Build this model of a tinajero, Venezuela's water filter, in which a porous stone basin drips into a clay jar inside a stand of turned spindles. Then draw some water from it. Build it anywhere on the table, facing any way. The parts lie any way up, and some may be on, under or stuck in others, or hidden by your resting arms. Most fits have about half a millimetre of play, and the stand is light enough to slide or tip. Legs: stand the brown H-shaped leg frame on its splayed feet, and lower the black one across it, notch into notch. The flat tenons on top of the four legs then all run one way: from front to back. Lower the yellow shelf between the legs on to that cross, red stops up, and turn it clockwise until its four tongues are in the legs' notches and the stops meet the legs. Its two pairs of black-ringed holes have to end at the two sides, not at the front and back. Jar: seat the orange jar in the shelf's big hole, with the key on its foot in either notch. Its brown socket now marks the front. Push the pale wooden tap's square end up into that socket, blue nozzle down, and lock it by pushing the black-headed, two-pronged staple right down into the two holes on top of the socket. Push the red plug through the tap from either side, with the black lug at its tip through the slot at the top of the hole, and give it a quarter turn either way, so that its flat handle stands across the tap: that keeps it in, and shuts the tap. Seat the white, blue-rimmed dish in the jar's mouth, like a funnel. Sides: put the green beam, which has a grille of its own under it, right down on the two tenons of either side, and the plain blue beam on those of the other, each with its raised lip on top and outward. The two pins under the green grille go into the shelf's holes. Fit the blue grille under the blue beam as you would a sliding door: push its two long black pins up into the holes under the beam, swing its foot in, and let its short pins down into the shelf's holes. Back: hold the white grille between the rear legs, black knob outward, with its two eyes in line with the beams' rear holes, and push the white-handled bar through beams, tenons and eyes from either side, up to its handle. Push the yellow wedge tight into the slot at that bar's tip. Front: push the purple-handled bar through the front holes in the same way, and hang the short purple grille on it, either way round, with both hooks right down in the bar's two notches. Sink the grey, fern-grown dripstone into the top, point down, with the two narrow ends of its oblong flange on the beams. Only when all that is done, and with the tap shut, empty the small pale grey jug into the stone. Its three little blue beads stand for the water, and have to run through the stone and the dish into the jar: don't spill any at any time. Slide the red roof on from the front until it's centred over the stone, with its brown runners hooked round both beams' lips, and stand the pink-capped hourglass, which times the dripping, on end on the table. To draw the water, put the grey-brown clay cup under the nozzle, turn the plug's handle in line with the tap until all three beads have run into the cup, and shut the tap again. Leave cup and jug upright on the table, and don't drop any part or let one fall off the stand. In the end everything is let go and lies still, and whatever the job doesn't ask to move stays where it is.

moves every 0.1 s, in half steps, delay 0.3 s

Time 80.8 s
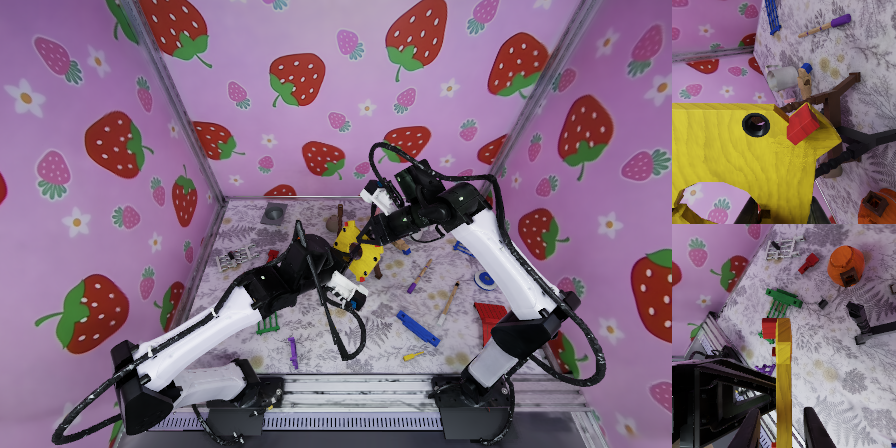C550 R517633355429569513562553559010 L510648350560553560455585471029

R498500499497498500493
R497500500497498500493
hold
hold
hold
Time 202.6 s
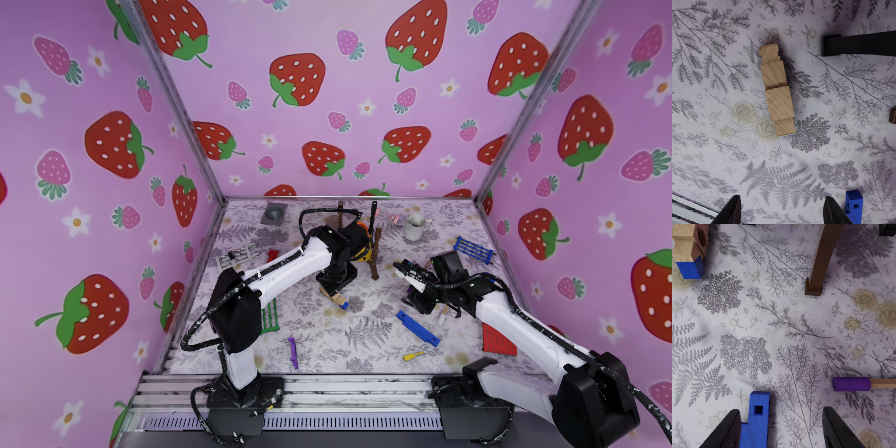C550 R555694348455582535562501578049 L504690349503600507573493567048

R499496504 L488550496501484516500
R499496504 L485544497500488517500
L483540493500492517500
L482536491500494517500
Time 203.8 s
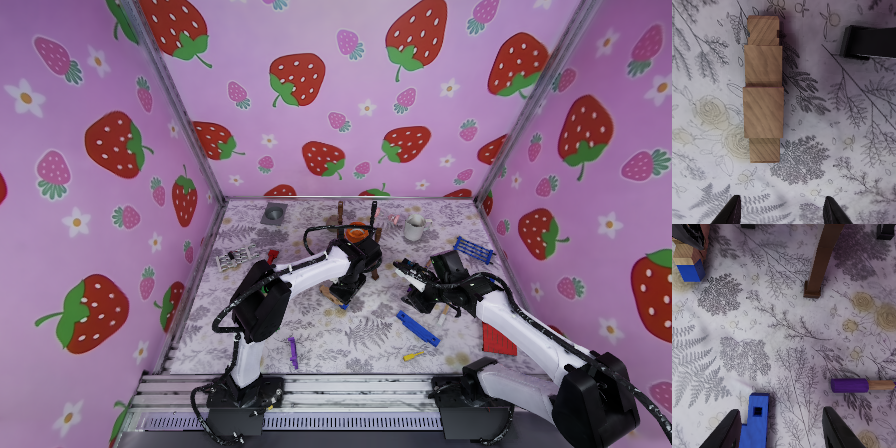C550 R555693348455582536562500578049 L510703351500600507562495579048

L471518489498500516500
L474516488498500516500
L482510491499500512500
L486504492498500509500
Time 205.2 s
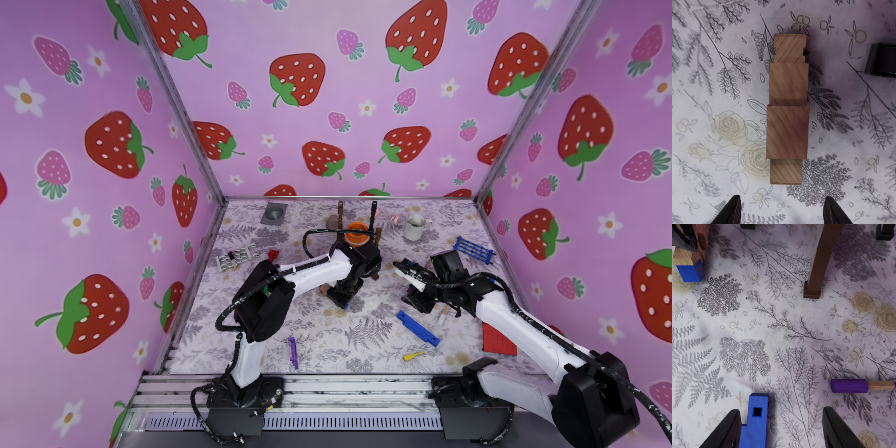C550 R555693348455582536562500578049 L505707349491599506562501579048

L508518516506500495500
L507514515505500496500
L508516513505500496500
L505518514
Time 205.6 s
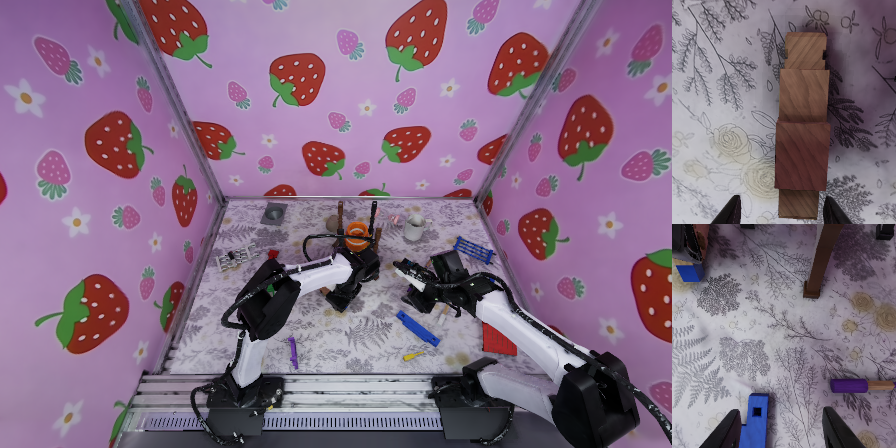C550 R555693348455582536562500578049 L504712348489599505562503579048

L503520512
L504518511
L504512511
L503506512
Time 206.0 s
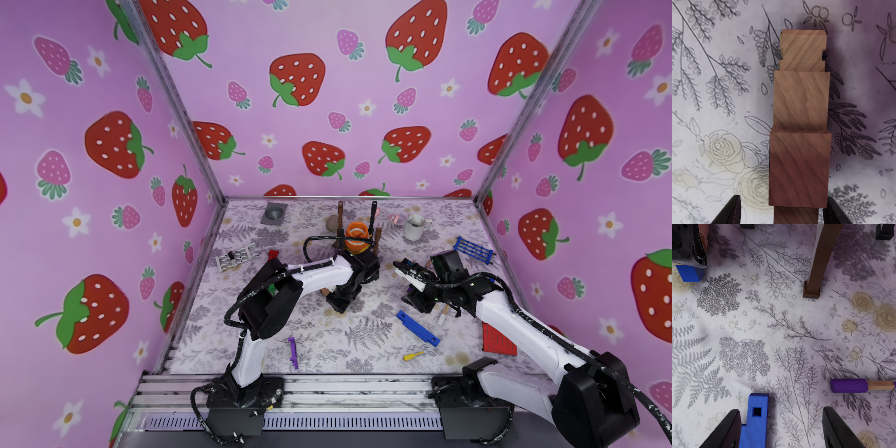C550 R555693348455582536562500578049 L504715349489599506562502579048

L506502512
L504500511
L504500511
L504500511
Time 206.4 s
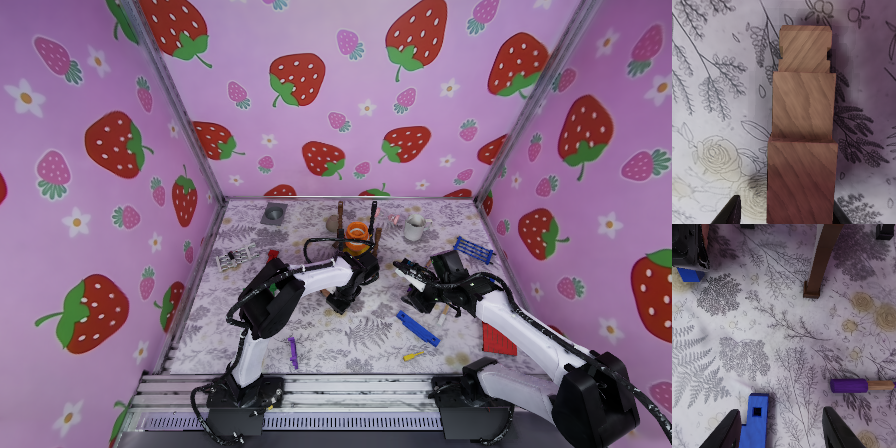C550 R555693348455582536562500578049 L505716349489599506562502579048

L503500510
L501500508
L501500506
hold
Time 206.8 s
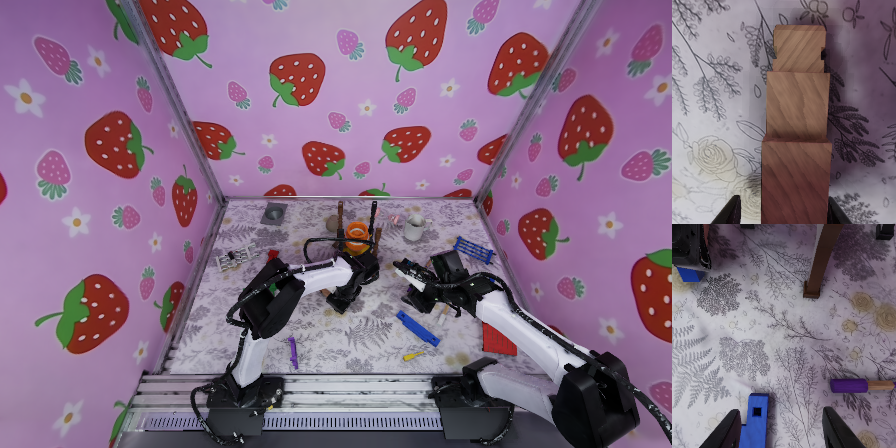C550 R555693348455582536562500578049 L505716350490599507562501579049

hold
hold
L500500500498500499460
L500500500498500499460
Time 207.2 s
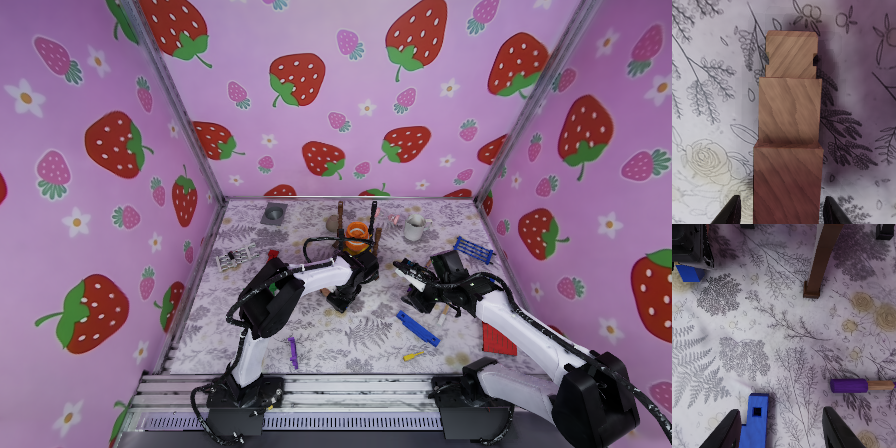C550 R555693348455582536562500578049 L505716350491599508561500579049

L500500500500500500470
L501500498500500500479
L501500498498500499479
L501500498500500500479
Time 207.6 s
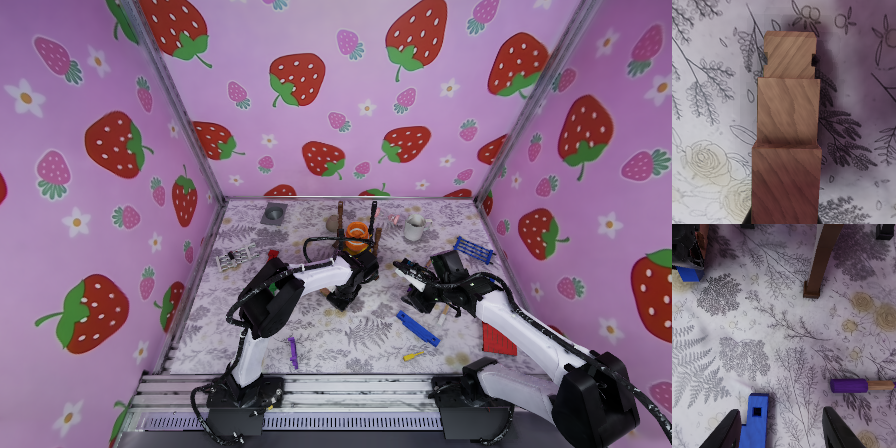C550 R555693348455582536562500578049 L505716350491599508561500579021

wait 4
L501482498
L501466498
L501452488
L505440479
L495428479508508493490
L489412482515514486490
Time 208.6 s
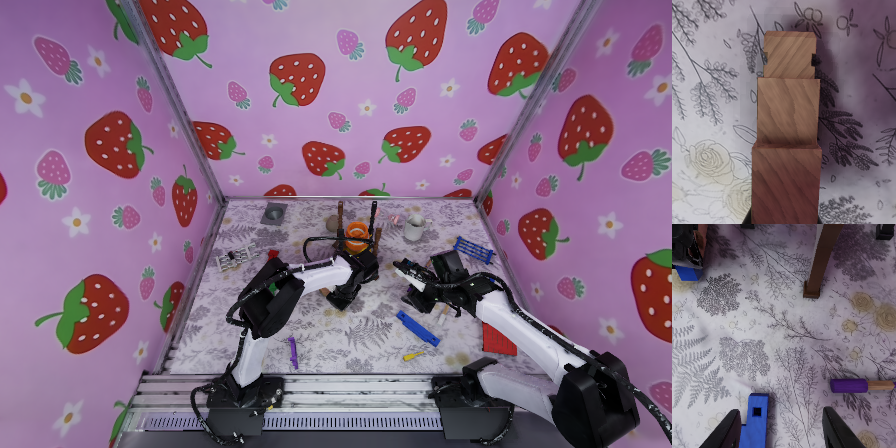C550 R555693348455582536562500578049 L505715350490599507561501579021

L476404509519522484490
L467410535518526486490
L464424556517530490490
R501494498502500497500 L455432564516534495490
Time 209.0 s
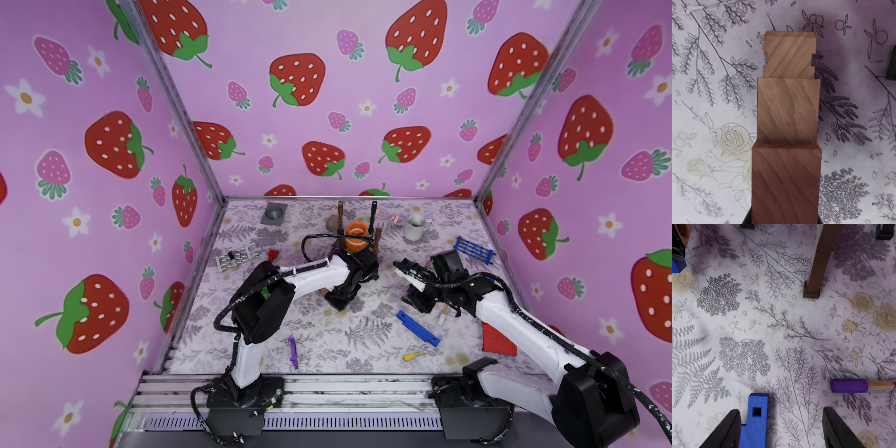C550 R555693348455582536562500578049 L503706348494599511565496576021

R503488500505498494500 L457428565516540495490
R504482498506498492500 L469424559516542495490
R504482498509496484500 L468422561516546495490
R502484494512494477500 L465424558514550495490
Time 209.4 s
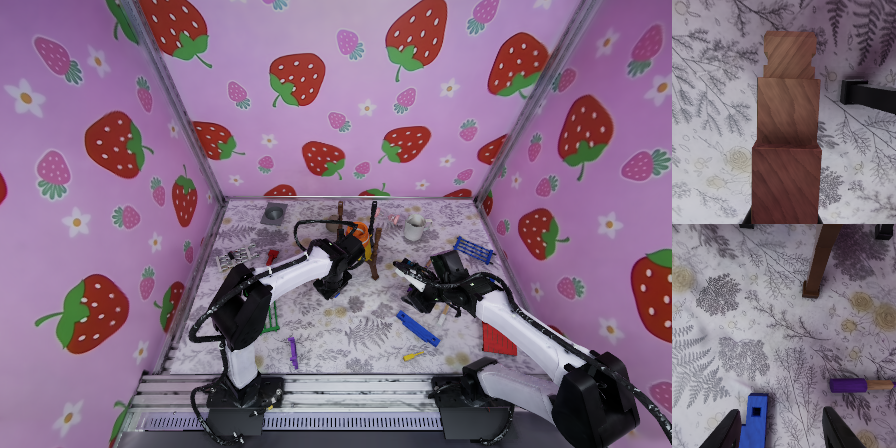C550 R555693349456582537563499578049 L496700356498599515574491567021

R496484499521492468500 L457428558511554496490
R495484506527494463500 L454430556511558496490
R491480518531496461500 L459436549511562496490
R487476531537498460500 L464444543508566496490
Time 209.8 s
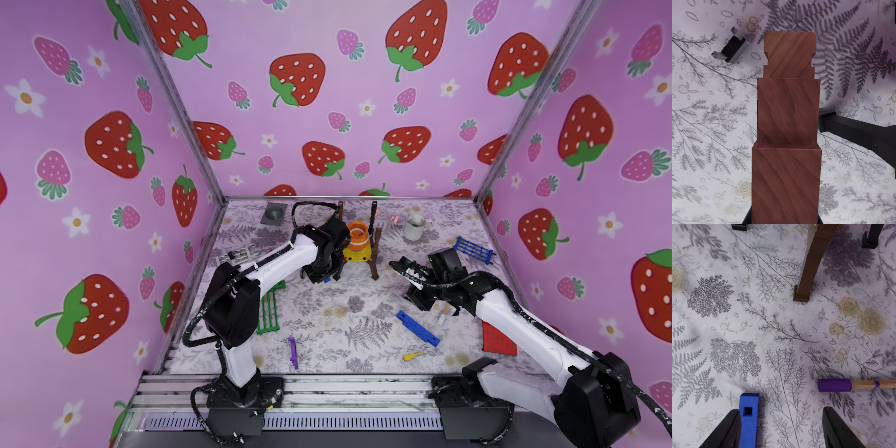C550 R554690350462583540560489579049 L488693366502598519585489551021

R477472545541498461500 L467450538506566495490
R469472552544498460500 L470458537506566495490
R456470557544500463500 L473472533505564494490
R445466561548500466500 L477484528504564495490
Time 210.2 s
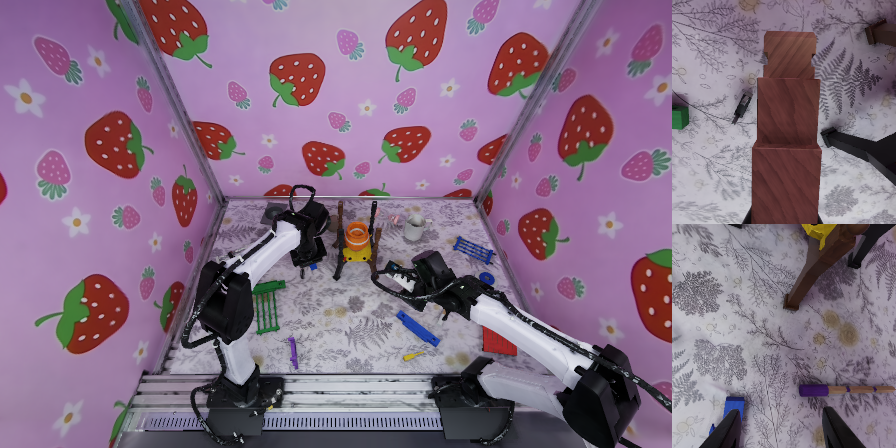C550 R550688352474582551552467579049 L479687374507598519596488527021

R460470548538502476500 L491486518502550494490
R457472545537504480500 L495484516505546494490
R449474542537504480500 L496482519504544491490
R440476541536502482500 L495482521507540490490
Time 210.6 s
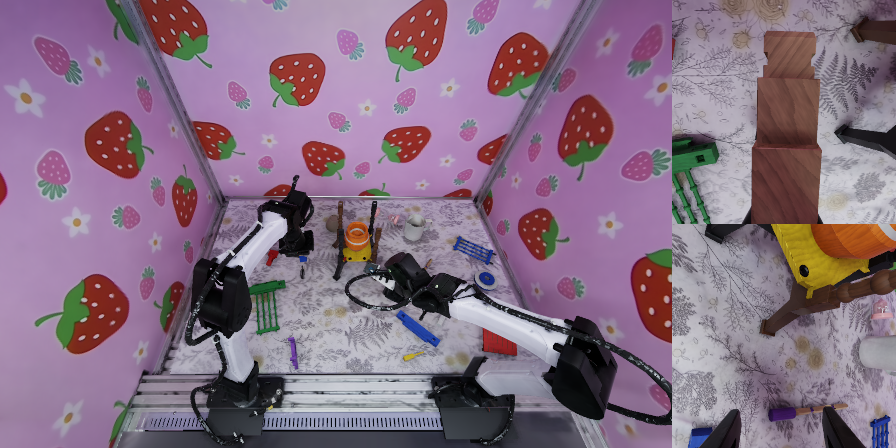C550 R540686359485575565541445573049 L473685378512598515599488502021

R433486537536500482500 L492486521506540489490
R433490537536502482500 L494488518507540488490
R427492535535502483500 L497488520507542488490
R423502533533502485500 L496490522509546484490
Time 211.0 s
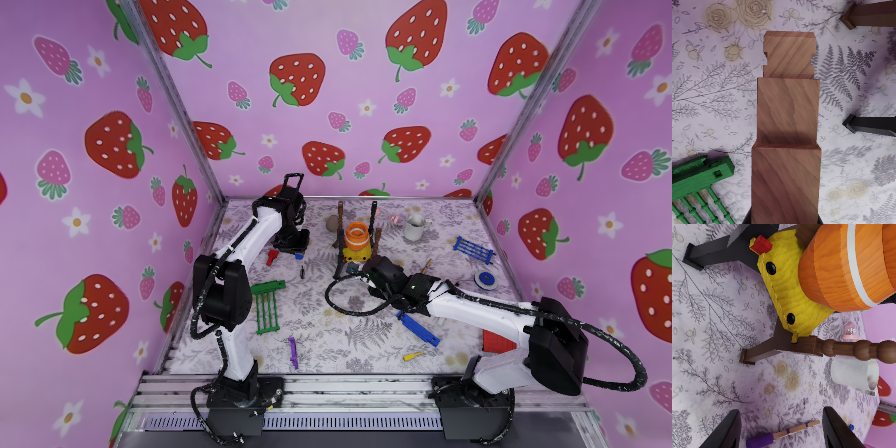C550 R531685364491566574534432565049 L470686380516598512598486484021

R426508533532502487500 L495492524510550483490
R449504525527502490500 L501488518509540484490
R466508520520504493500 L501490518510542483490
R477508518519504494500 L503492520511546481490
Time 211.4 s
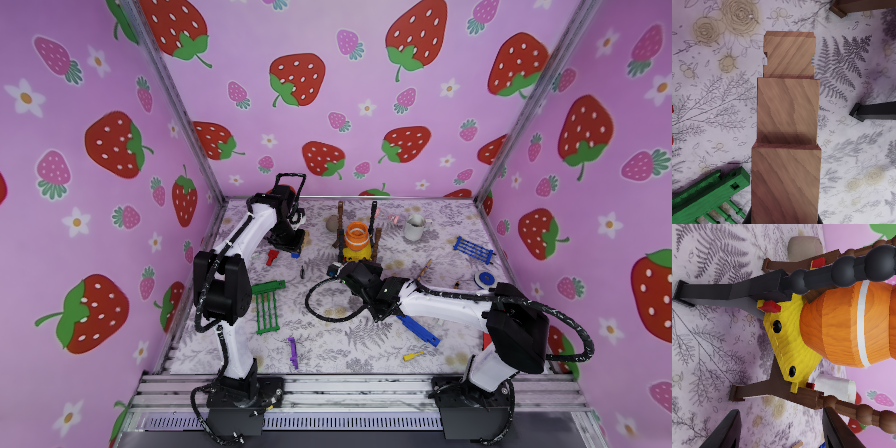C550 R519688369496557582526421556049 L467687382522597508592482466021

R482502514515504496500 L501496523514552478490
R488500506510502497500 L498500526515554476490
R494492501508500499500 L502502524517556473490
R494490501507500500500 L506502522520556473490
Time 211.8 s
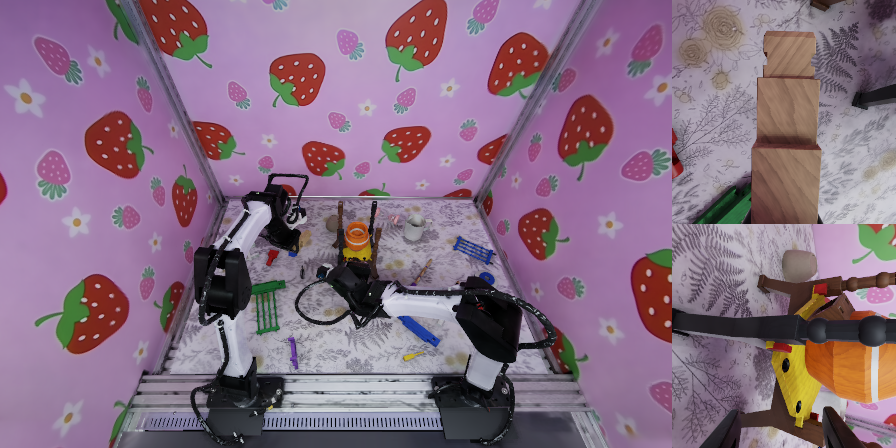C550 R514691372498551586523417550049 L465689385529596505583478448021

R496492499506502499500 L511502523521556471490
R500494497 L512502524524554471490
R500498497 L515502526527554470490
L517504525528552469490
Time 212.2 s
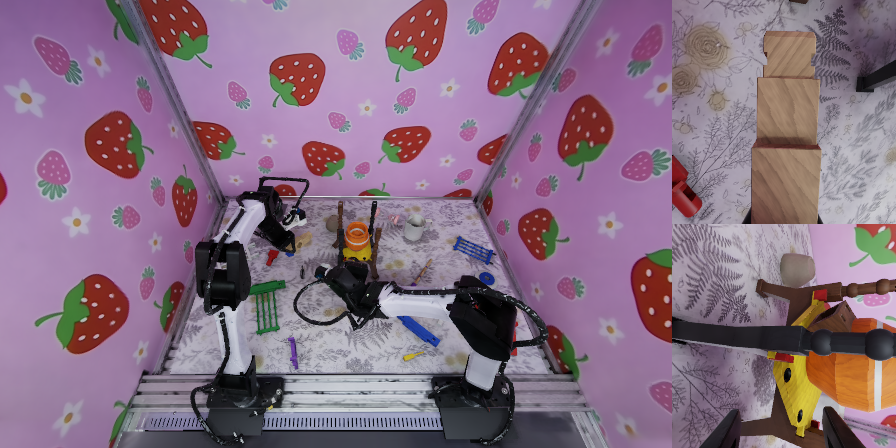C550 R513691372498549587524416549049 L462693387537593500565474429021

L520506527533550469490
L524506528534550468490
L533508529538548468490
L543510529540548470490
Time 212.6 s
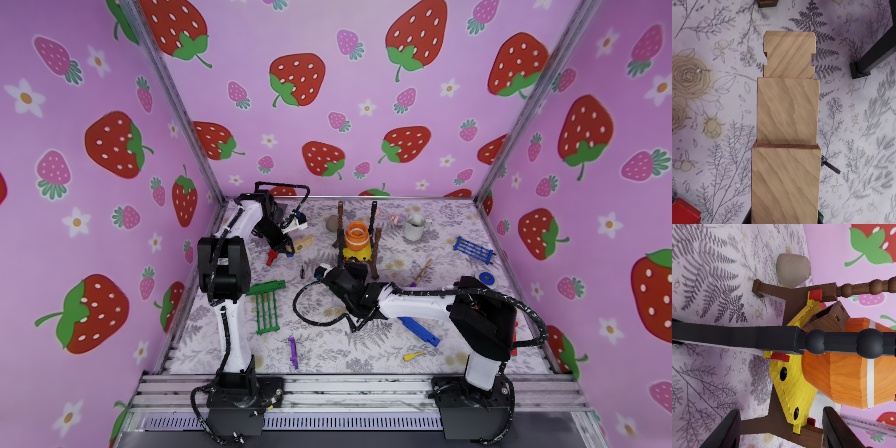C550 R513690372499548588523415547049 L462698390546588497544474414021

L561508528543546469490
L575510523541544471490
L563506516532532477490
L569496511524522481490
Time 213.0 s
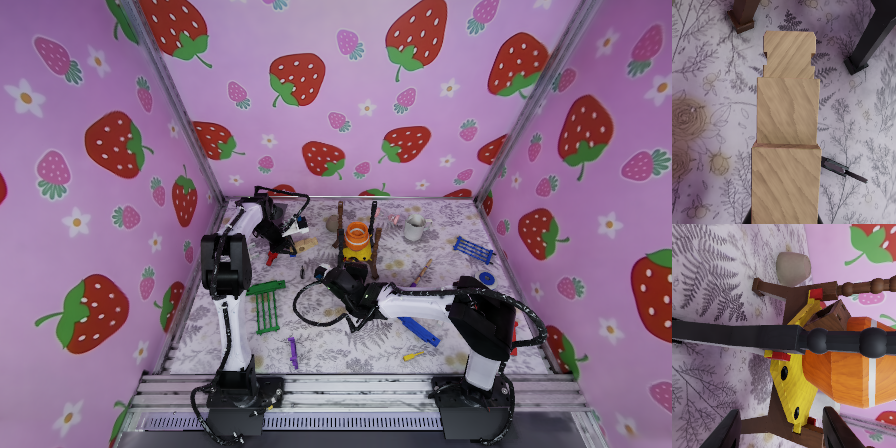C550 R513691372499548588523415547049 L465702393554584499521484404021

L564488507517514483490
L564482505515510483490
L559476504513508485490
L549474504512506484490
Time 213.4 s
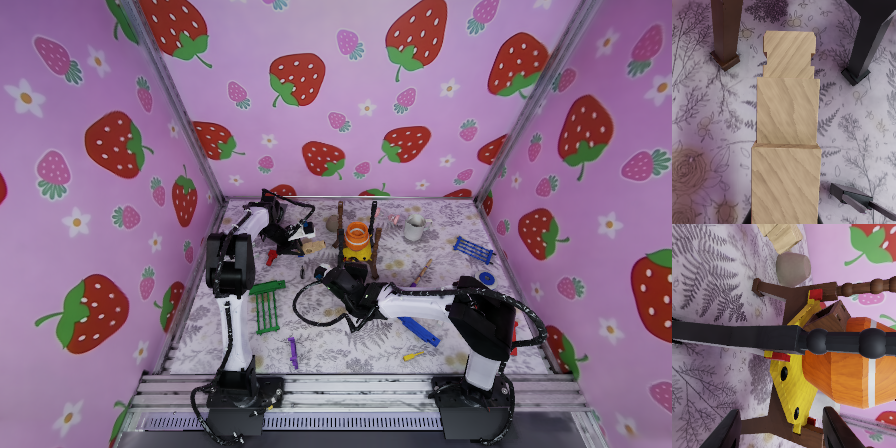C550 R513690372499548588523415547049 L472705394558581500508494400021

L542468504511502486490
L538466503508500486490
L539462501508500486490
L539458501508500486490
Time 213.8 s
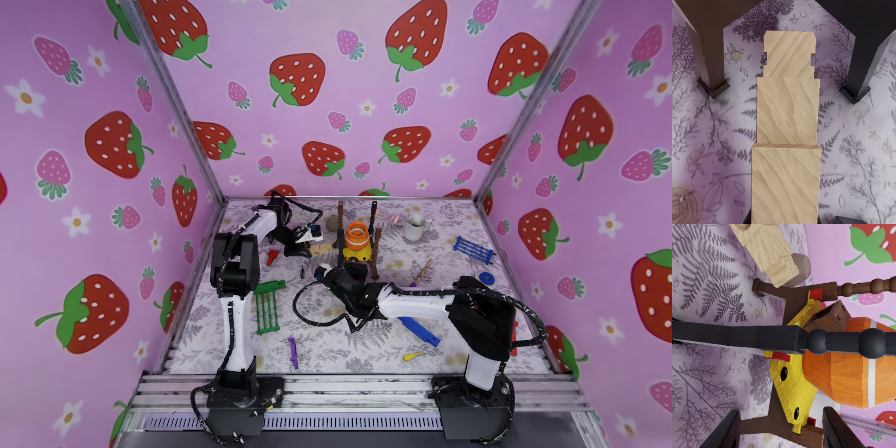C550 R513690372499548588523415547049 L478707393559580500503497400021

L539456501508500486490
L534454500508500486490
L530452503509500487490
L525452503509500487490
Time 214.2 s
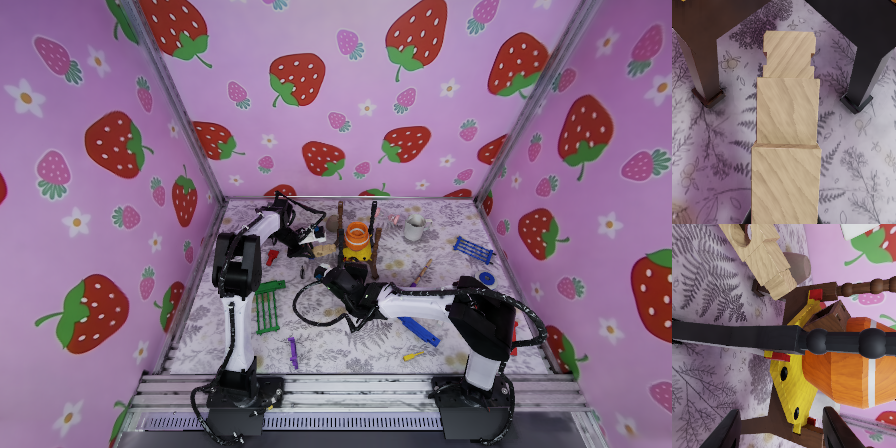C550 R513690372499548588523415547049 L481708393560580499503496400021

L522452504509500487490
L520452503509500487490
L520450503509500487490
L518456503508502489490
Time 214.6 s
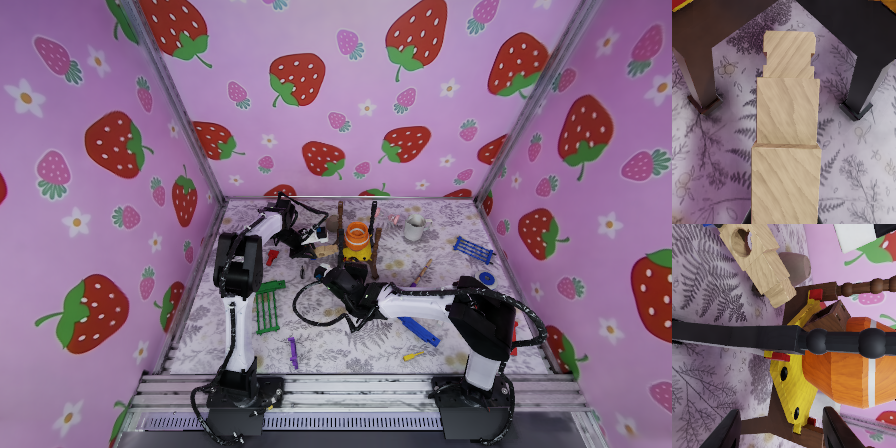C550 R513690372499548588523415547049 L482708393560580499504496400021

L513470502504502491490
L507490500
hold
hold
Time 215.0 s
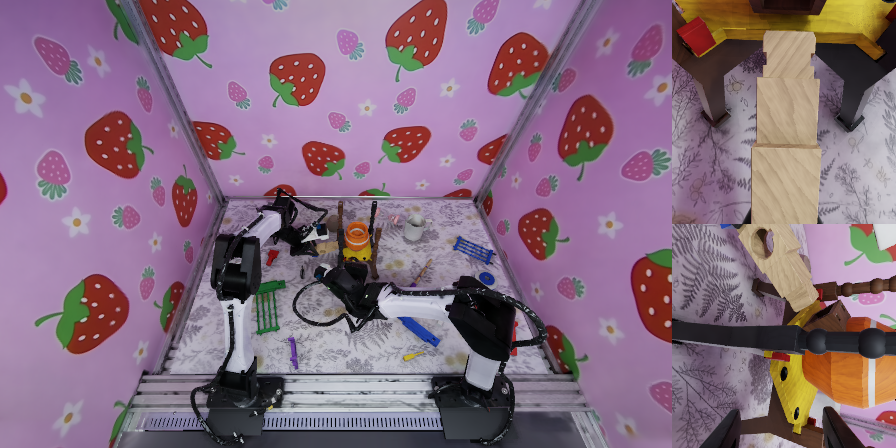C550 R513690372499548588523415547049 L484702393564577502503500400021

L499502504
L499504504
L499504504
L499506502
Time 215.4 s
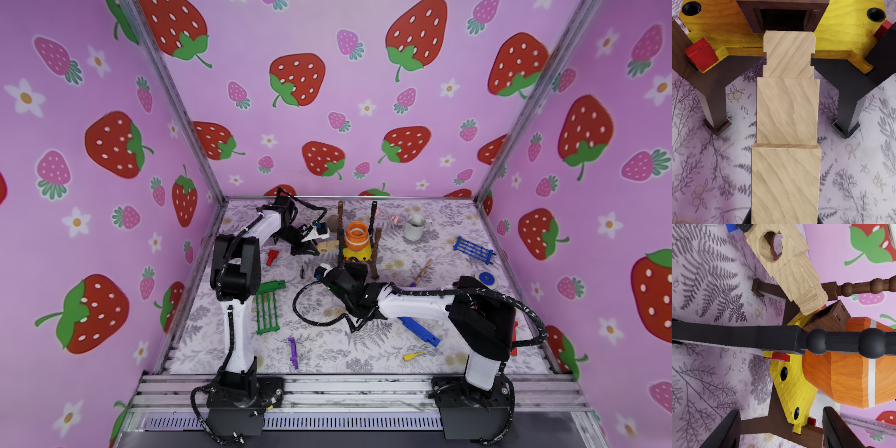C550 R513690372499548588523415547049 L485701393565576502503500400021

L499506502
L499506502
L497508500
L498510499
L498510496
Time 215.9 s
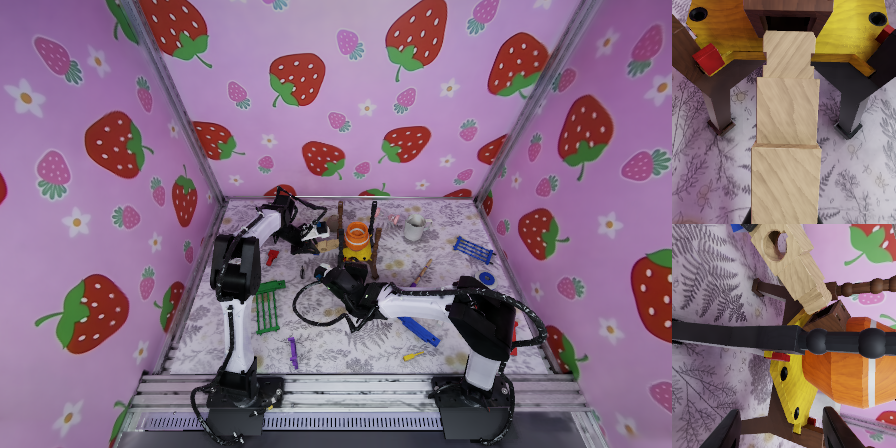C550 R513691372499548588523415547049 L485700394565576503503501400021

L497510498
L497510498
L497508498
L498504499
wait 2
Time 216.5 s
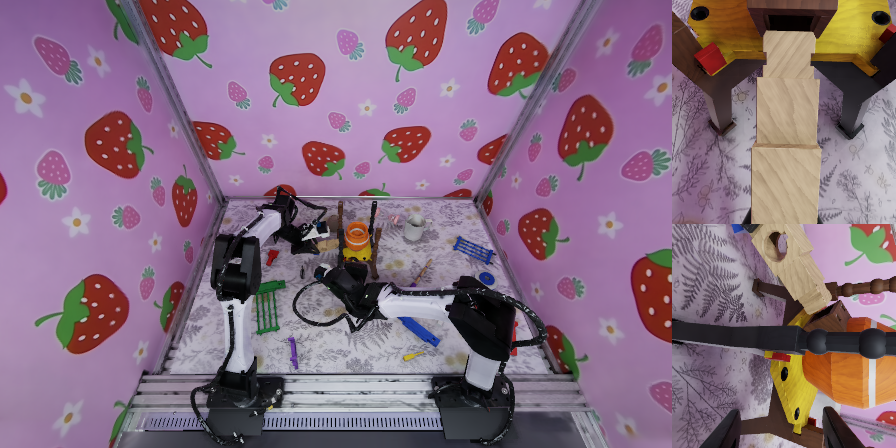C550 R513691372499548588523415547049 L485701394565576502503500400021

hold
L503498500503498500490
L506494502505498496490
L507494500505498496490
L509492502506498495490
L509488502506498495490
L509486502506498495490
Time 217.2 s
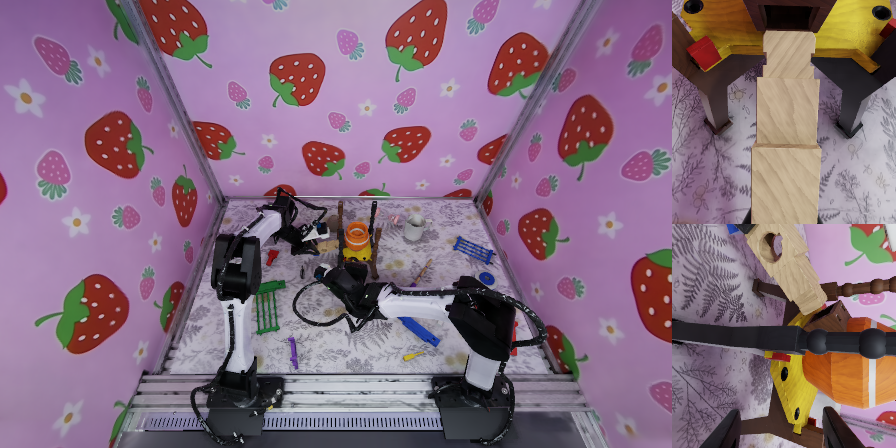C550 R513691372499548588523415547049 L485702393565576502503499400021

L509482502505498496490
L507480500505500496490
L508480499505500496490
L507480498505500496490
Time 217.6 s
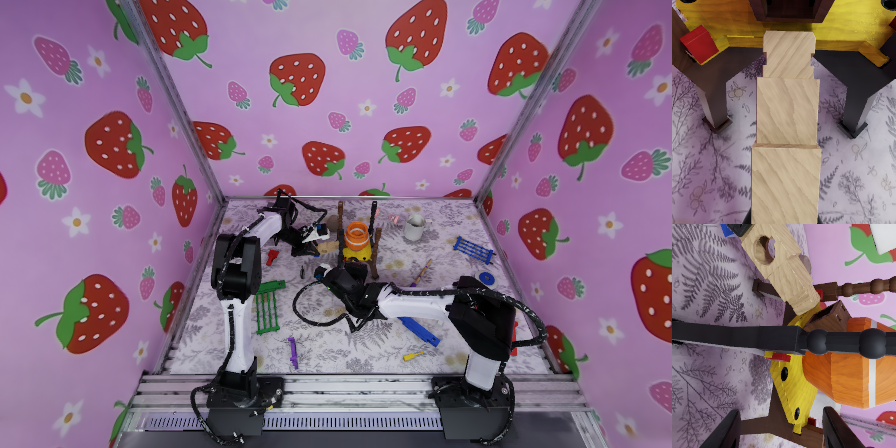C550 R513691372499548588523415547049 L485704393565576503504500400021

L506480499
L503480502
L502488504
hold
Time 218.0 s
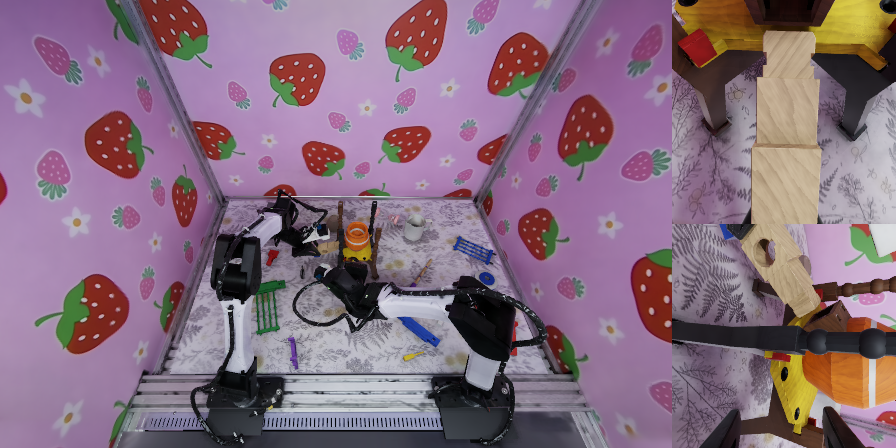C550 R513691372499548588523415547049 L485703393565575503504501400021

hold
hold
L502504501
L503506502
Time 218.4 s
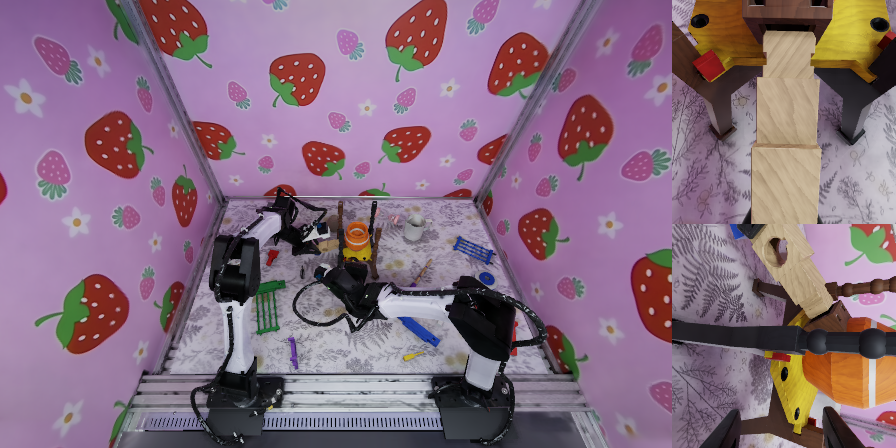C550 R513691372499548588523415547049 L486701393566575504504502400021

L503506502
L503506502
L500506503
L499506502
L499506502
L499506502
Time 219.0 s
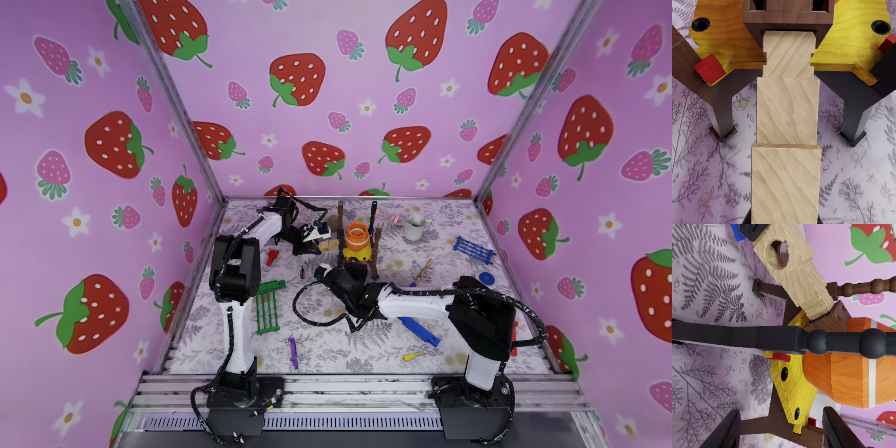C550 R513691372499548588523415547049 L486701393566575505504503400021

L499506502
L499506502
L499506502
L499506502
L499506502
L499506502
L499506502
L500506503
L500508503497500500490
L500508503
L500508500
L500504497
L501504496
L500504497
L500504497
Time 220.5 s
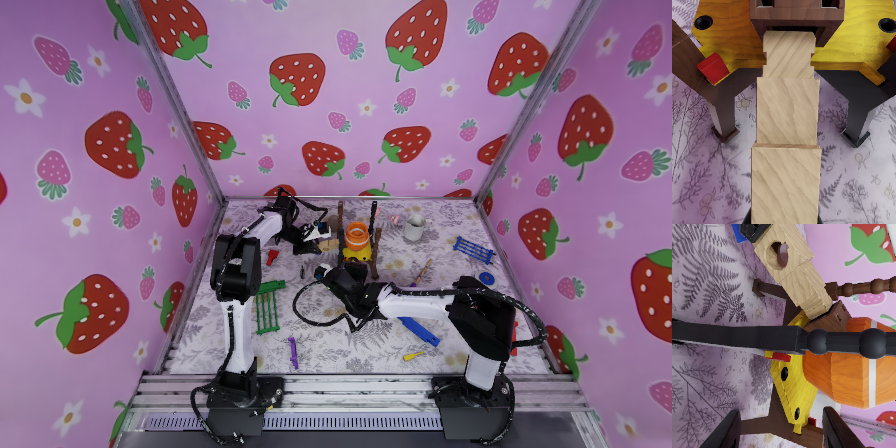C550 R513691372499548588523415547049 L486702394566575505504503400021

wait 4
L500496497
L499494494
L499494494
L499494494
L500494497
L500494497
L500494497
L500494497
L500494497
L500494497
L500494497
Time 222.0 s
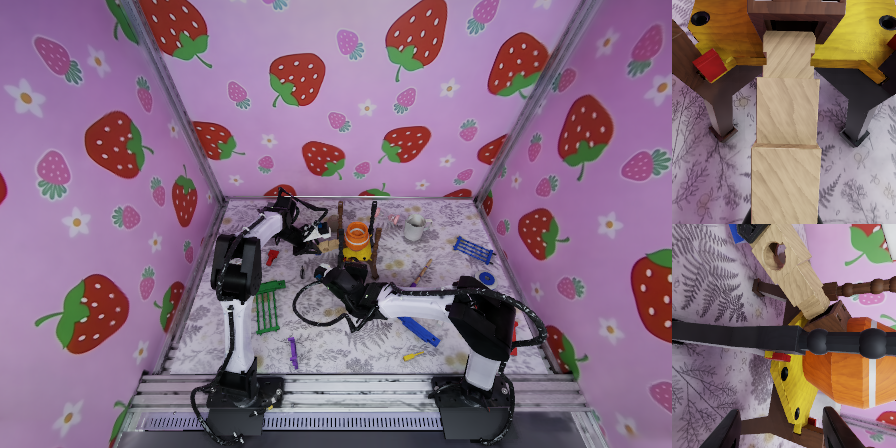C550 R513691372499548588523415547049 L486702394566575504504502400021

L500494497
L500494497
L500494497
L500494497
L498492496
L498492496
L497492498
L498496499
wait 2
L503498500
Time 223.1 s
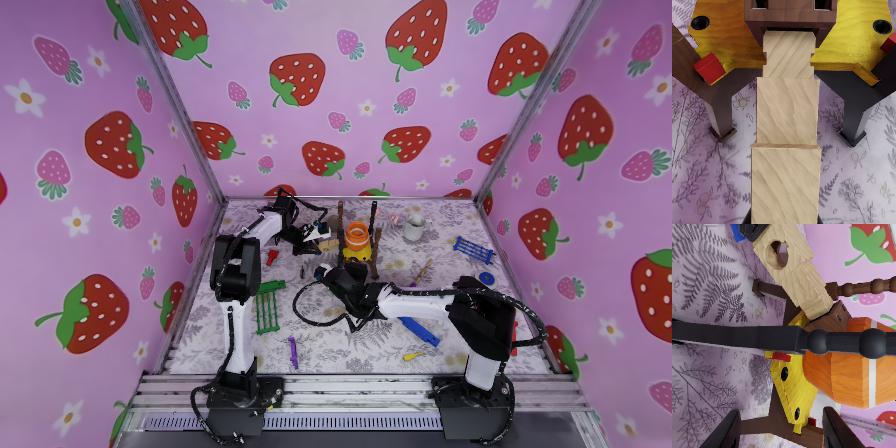C550 R513691372499548588523415547049 L486701393566575504504502400021

L507498500
L509496502
L512496501
L510496503
L508496503
L505496504
L505496504
L505496504
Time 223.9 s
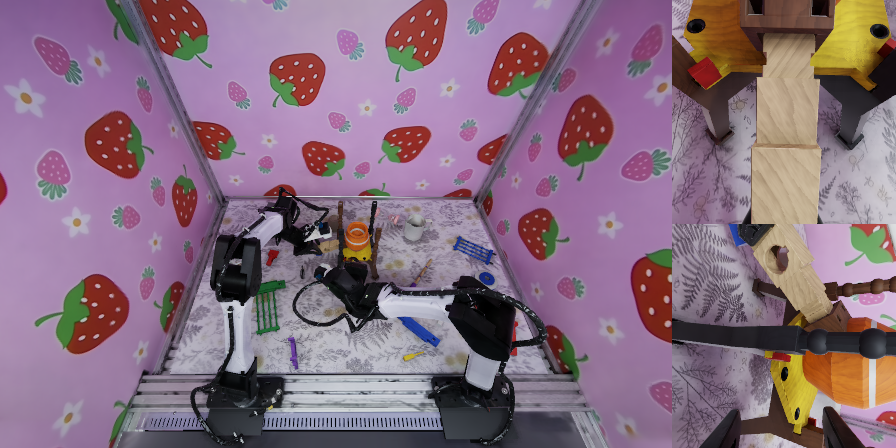C550 R513691372499548588523415547049 L487701393566575504504501400021

L505496504
L505496504
L503496502
L503496502
L503496502
L503498502
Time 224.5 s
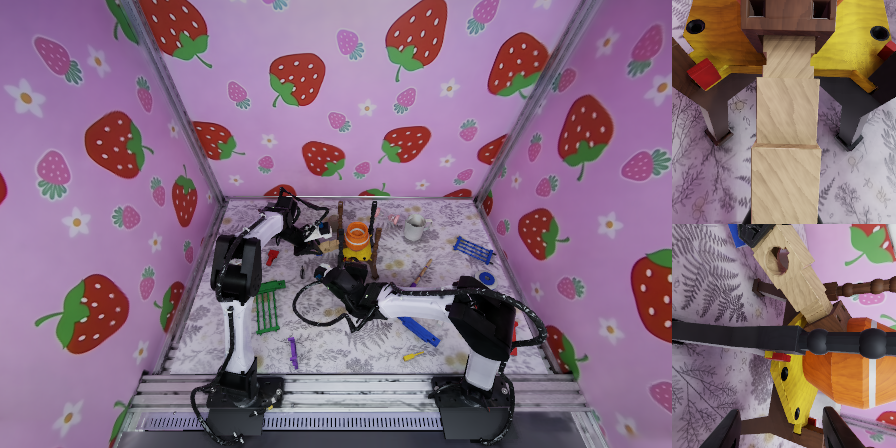C550 R513691372499548588523415547049 L487701393566575503505500400021

L503498502
L502498501
L502498501
L502498501
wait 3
L502498501
L503500502
hold
hold
L501500498
L495502496
L492504497
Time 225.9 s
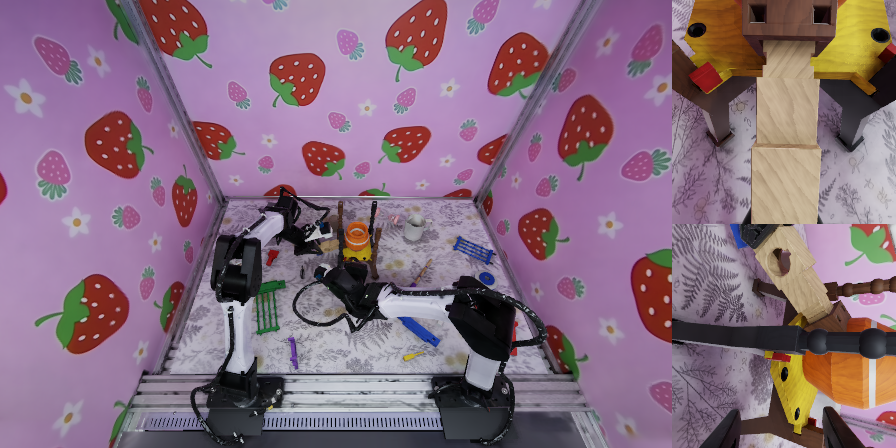C550 R513691372499548588523415547049 L488701393566575504504502400021

L491502498
L490502500
L492504501
L493504502
L493504502
L494504501
L496504499
L496504499
L496504499
L496504499
L496502499
L496504499
L496502499
L496502499
L498502499
hold
L506498499
L510494500500498500490
L513492499
L514490501500496500490
L514490501
L512490501
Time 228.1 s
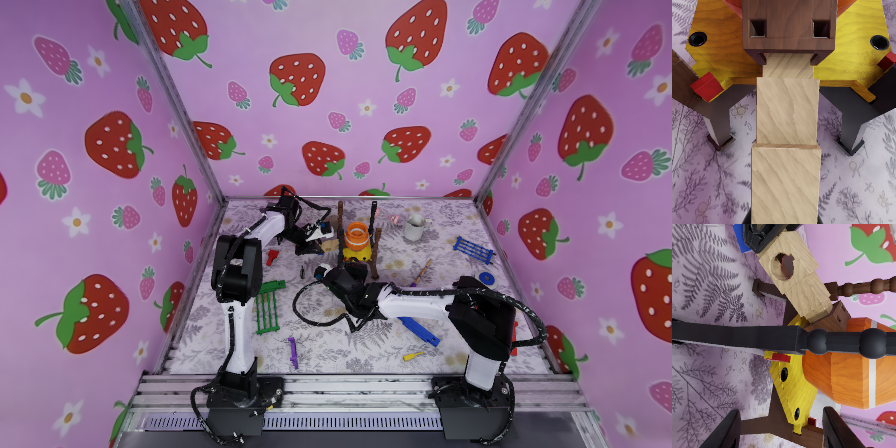C550 R513691372499548588523415547049 L489700393566575504504501400021

L509492502
L508492503
L506492502
L506494502
